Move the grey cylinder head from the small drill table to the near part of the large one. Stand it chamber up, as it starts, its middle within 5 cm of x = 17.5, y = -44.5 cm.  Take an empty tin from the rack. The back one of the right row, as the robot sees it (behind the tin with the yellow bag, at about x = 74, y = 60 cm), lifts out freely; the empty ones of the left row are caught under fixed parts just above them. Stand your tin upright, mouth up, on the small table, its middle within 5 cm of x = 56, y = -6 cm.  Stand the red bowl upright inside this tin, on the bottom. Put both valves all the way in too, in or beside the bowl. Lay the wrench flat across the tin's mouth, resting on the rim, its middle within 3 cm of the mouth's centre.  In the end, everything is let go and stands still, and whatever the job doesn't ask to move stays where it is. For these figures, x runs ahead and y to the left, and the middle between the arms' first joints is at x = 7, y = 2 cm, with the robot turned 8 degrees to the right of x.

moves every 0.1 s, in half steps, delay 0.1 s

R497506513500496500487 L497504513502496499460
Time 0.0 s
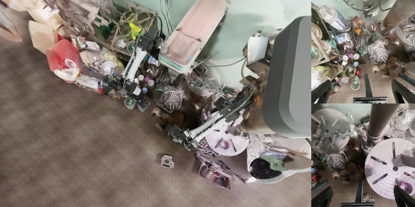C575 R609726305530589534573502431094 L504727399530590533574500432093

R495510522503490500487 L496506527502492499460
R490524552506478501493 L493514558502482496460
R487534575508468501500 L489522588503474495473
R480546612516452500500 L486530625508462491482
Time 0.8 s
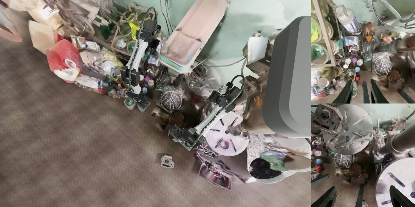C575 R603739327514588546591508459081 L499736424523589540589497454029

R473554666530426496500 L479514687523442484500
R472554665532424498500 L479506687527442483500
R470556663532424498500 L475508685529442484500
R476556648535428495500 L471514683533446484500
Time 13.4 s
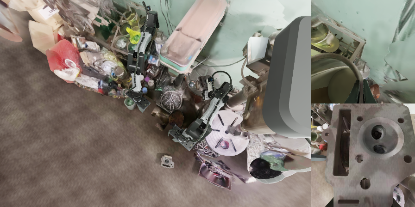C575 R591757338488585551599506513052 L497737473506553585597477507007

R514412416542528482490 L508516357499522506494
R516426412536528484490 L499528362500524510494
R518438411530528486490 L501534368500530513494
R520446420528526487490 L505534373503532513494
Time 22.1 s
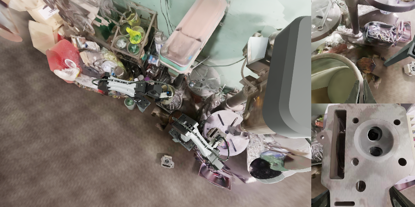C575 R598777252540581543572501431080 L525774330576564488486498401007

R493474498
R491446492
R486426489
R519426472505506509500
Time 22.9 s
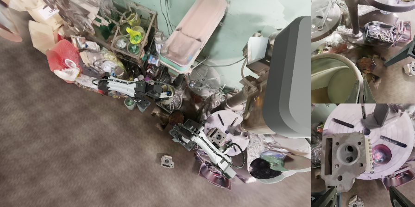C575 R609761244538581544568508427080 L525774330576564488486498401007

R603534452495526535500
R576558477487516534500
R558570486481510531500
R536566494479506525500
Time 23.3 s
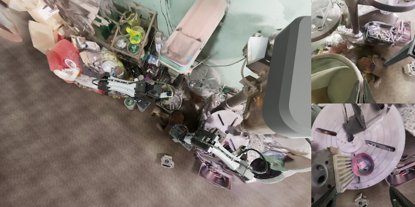C575 R625766240527586544561520423080 L525774330576564488486498401007

R528556493478502518500
R520540486480502511500
R513532484484502508500
R506522485487502506500
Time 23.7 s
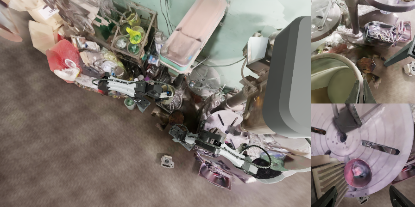C575 R629773241519590539559521422080 L525774330576564488486498401007

R501516486488502504500
R500512487491500505500
R500512490493500503500
R500512490493498503500
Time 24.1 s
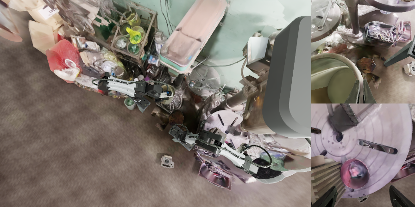C575 R630774241518591537558520421080 L525774330576564488486498401007

R500510490494498502500
R500510490494498502500
R500510490494498502500
R500510490494500502500
R500510490494500502500
R501510492494500502500
R501508492494498502500
R499508493494498502500
R499508493
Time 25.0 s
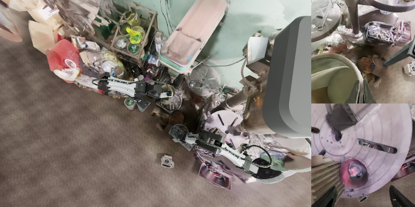C575 R630775240518592536557520421080 L525774330576564488486498401007

R499506493
R501506494
R501506494
R501506494
R501506494
R501506494
R501506494
R500504497
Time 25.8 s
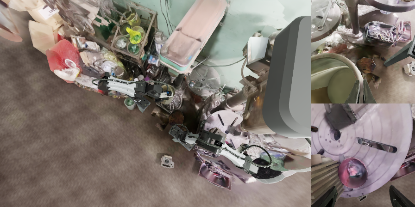C575 R630775240517592535557519420080 L525774330576564488486498401007

hold
hold
hold
R507512502500500500460
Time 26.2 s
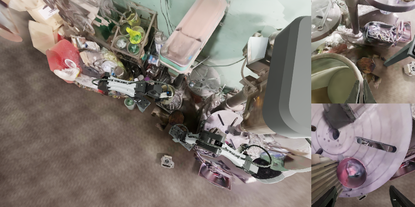C575 R630776240517593534558519420080 L525774330576564488486498401007

R512524506500500500460
R513534507500500500464
R509540508501502502485
R505538506501502502492
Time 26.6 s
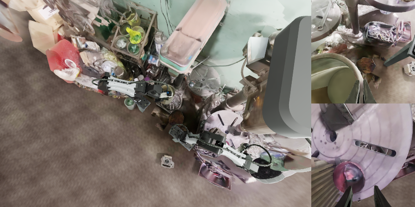C575 R632778240517593534559518421031 L525774330576564488486498401007

R504532505
R503522503
R500514503
R497510503
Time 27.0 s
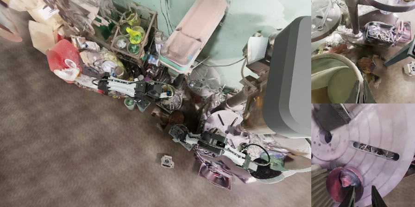C575 R633782241517593534559518421027 L525774330576564488486498401007

R494508502
R493508503
R493508503
R493508503
R493508503
R493508503
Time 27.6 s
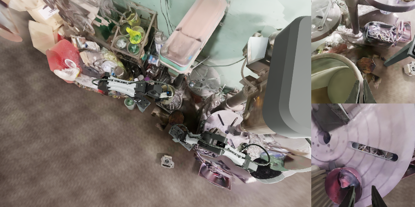C575 R633782241517593533559518421027 L525774330576564488486498401007

R494506502
hold
hold
hold
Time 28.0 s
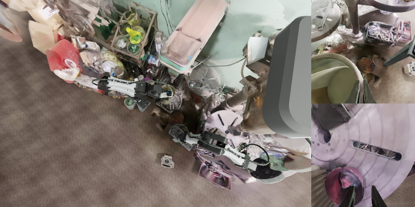C575 R632783241517593534558519421027 L525774330576564488486498401007

hold
R500500500500500500474
R500498500500500500474
R500500500500500500491
hold
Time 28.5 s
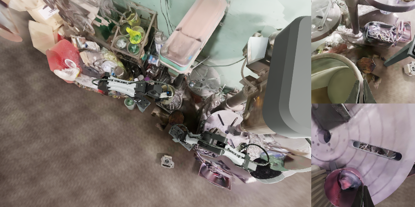C575 R632783241517593534558519421004 L525774330576564488486498401007

hold
hold
R503488495 L511496494503502500494
R505476491 L518492488504504502494
R510446481500508497498 L543478473508510504494
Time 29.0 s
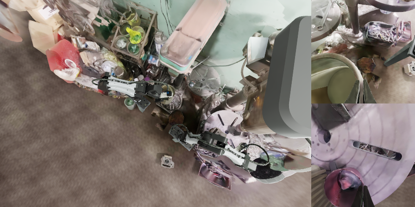C575 R632783241516593534558519421004 L526774330575565488485499401007

R517416473499514493498 L563464464511512501494
R514392473499532486498 L592448448516518500494
R508376478502548480498 L610440439522522498494
R495372494501556476498 L624434430526526500494
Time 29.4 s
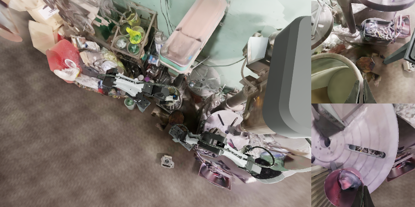C575 R635775238522592531552516416004 L536771323570570486478503403007

R493370501503558472498 L624434428530528502494
R491388508504552473498 L623434429531530503494
R487414513505548478498 L612444432532530508494
R489440512507538484498 L605460435529530513494
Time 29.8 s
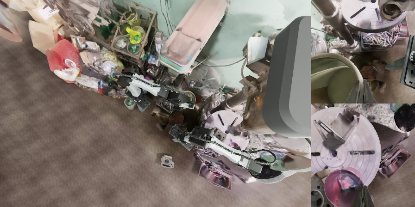C575 R633758238539589522530510405004 L560758309569571484464514408007

R493450508504532486498 L599468438525530515494
R501460502501522486498 L593472440509532514494
R506468501498516488498 L590474440494532512494
R506474498496510488498 L579480441479532512494
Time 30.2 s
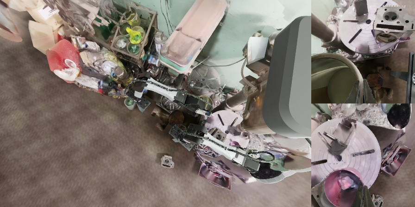C575 R631753239545588519515513402004 L582748298567572480453520414007

R507476497494504489498 L574484448469530510494
R507476497494502489498 L560492456466528509494
R507476497494502489498 L548496458466526509494
R507476497494502489498 L534512459475524510494
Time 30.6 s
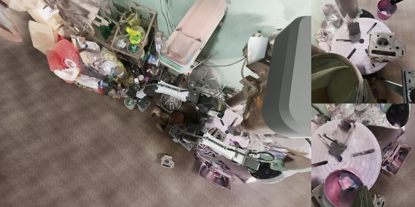C575 R631753239545588518513514402004 L597742290564567463444508418007

R507476497494500489498 L524524463482524510494
R507474497493500488498 L507532474489518509494
R507474497493500488498 L499532483492514509494
R507474497493500488498 L495522491495510507494
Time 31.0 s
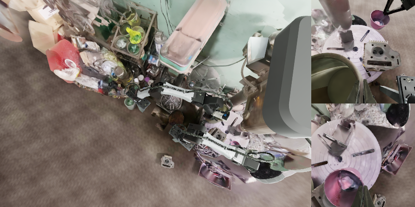C575 R631753239545588518512514402004 L603744285560564452437500422007

R507474497493500488498 L496516495497508505494
R507476497493500488498 L497516500498506504494
R506478498494500489498 L497516500498506504494
R506486498497500493498 L497514500500506503494
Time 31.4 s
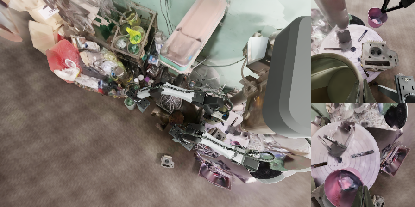C575 R631751239547587516513512402004 L602744285558564450436499423007

R505494496 L497516500500506503494
R505496496 L497516500500506503494
R503496497 L497516500500506503494
R503496497 L497516500500506503494
R503496497 L497516500498504504494
R503496497 L497516500498504504494
R503496497 L497516500498504504494
R503496497 L497516500499504506494
R502496499 L497516500498504504494
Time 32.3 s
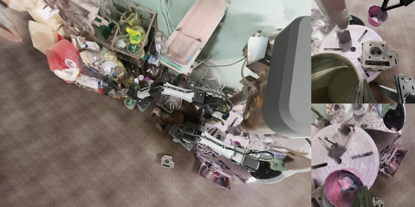C575 R632750239549586516513511401004 L602744285558564450436499423007

L497514500
L498514501
L497514500
L500524497500504503494
L503534495
L505544493500506500494
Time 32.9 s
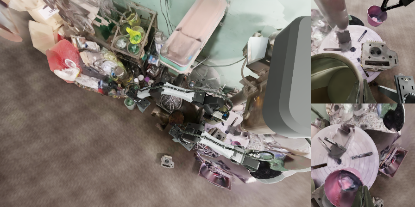C575 R632750239549586516513511401004 L602744285558563449435498424007

L507554492501506502494
L505558491502506499494
L507554489500506497494
L506544488500506497494
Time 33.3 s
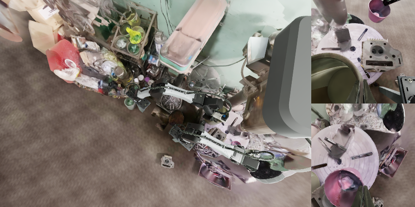C575 R632750239549586515513510401004 L603750284558563449435499424007

L506534488500506497494
L504522489500506497494
L501520492
L497522493
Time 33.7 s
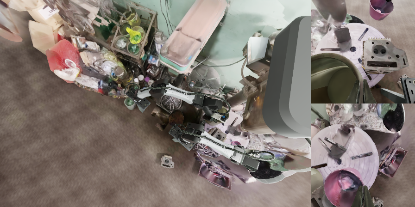C575 R632750239549586515513510401004 L605753284560562449435500424007

L495522494
L495524494
L495524494501506502494
L495524494501506502494
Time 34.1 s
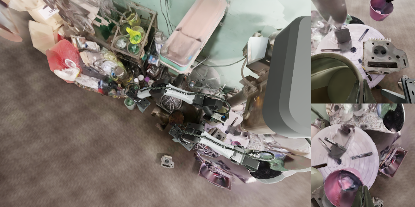C575 R632750239549586515513510401004 L605752284560561449435500424007

L492524493501506504494
L492522493501506504494
L492520493501504504494
L492520493501504504494
L492520493501504504494
L492520493501504504494
L492520493501504504524
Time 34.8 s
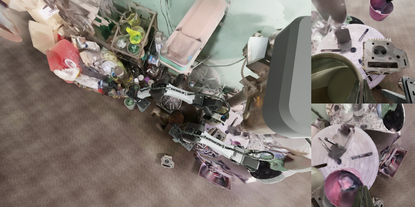C575 R632750239549586515513510401004 L605753284560561449434501424007

L492520493501504504524
L493520495501504504519
L492524499502504506500
L493522501501502507500
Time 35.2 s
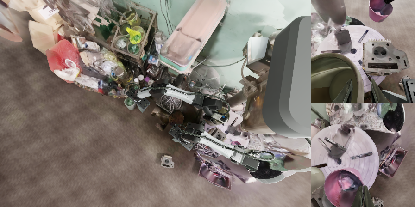C575 R632750239549586515513510401004 L605753283560560448434502425030

L493520501501502507500
L490506500501502507500
L487494503501502507500
L476466509502500506500
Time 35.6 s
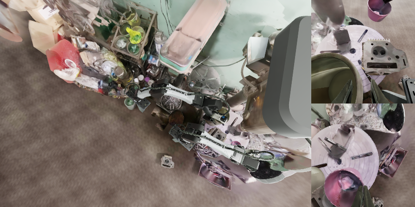C575 R632750239549586515513510401004 L605753283560560447433501426030

L467436514502498506500
L426426532502490506500
L387420551502482506500
R490498503499502498498 L349428568503472507500
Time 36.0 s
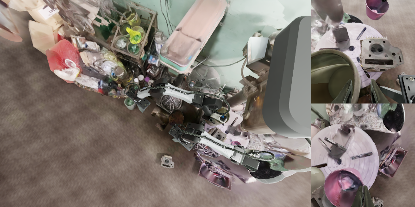C575 R632750239549586515513510401004 L600750285558563449434500425030

R477496506496504495498 L343434576503466507500
R445492514488508489498 L347456578503464507500
R418488520485512484498 L348480577502464509500
R392480531477514478498 L347498578501464507500
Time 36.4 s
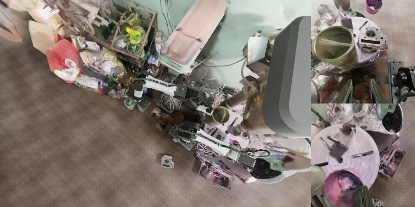C575 R627749241553584513513507401004 L576740296564564457444501417030

R378472537471514474498 L347504581500464503500
R395464565471492477498 L349502581497466497500
R418462590472470484498 L351502580495468494500
R451466604475452495498 L363504575494470492500
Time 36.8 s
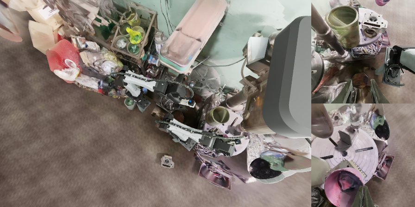C575 R609740252570572502514490402004 L551739307570562466456501410030

R471474601477446503498 L372510571495472494500
R482462595476448502498 L391516563497474497500
R488454590475448497498 L403522558498476501500
R501466587477456500498 L422526550498480504500
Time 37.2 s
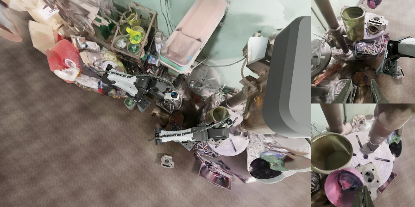C575 R602733273568570523550478416004 L531737315579553471465501406030

R513478582478464505498 L434528543499482506500
R536508561485488517498 L454530532502486509500
R556528540492510525498 L466526525502488509500
R560536513496524524498 L478522520502490509500
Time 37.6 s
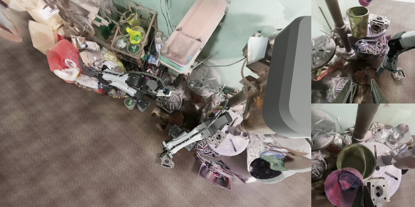C575 R603731289557575534571476434004 L523737320582551474470500405030

R551530505500524518498 L484520515502492509500
R538512500502520509498 L487516513501492507500
R527496496503518500498 L489514512502494506500
R520492496503512497498 L489514512502494506500
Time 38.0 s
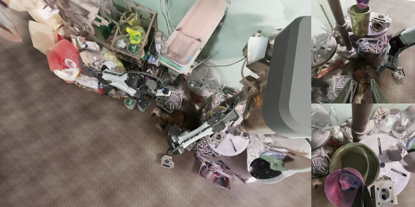C575 R609738291548583528568484428004 L522738321582552475471500404030

R520492496502510496498 L489514512502494506500
R517492496499508496498 L489514512502494506500
R517492496499508496498 L489512512502494506500
R517494496499506496498 L490512510501494504500
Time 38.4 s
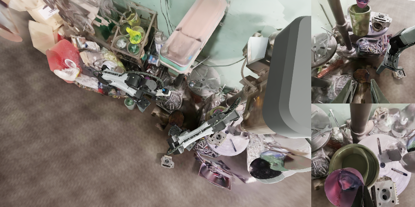C575 R609737291549583528567485427004 L522738321582552476471500404030

R517492496499506496498 L490512510501494504500
R517494496499506496498 L490512510501494504500
R516494495497506497498 L490512510501494504500
R516494495497506497498 L490512510501494504500
R515494496497506497498 L490512510501494504500
R515494496497506497498 L492512512501494504500
R515494496499506496498 L492512512501494504500
R515494496499506496498 L492512512501496504500
R515494496499506496498 L490512510501496504500
R516494495495510497498 L489512509501496504500
R516496495492514496498 L490510510501496504500
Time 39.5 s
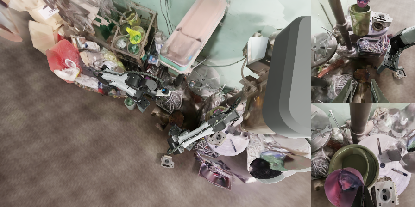C575 R610737291549583528566485426004 L522738321582552476472500404030

R519500495483526498498 L490512510501496504500
R519504495477534500498 L490512510501496504500
R521508491468550502498 L490510510501496504500
R523512481460562504498 L490512510501496504500
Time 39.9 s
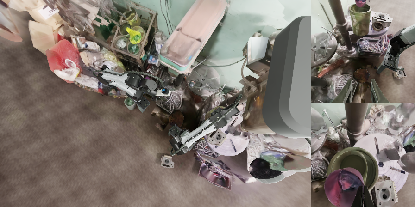C575 R611737293551584519560481423004 L522738321582552476472500404030

R518522475461566506498 L489510509501496504500
R515528467462568507498 L489510509501496504500
R507536464474562509498 L489510509501496504500
R502538468483554511498 L490510510501496504500
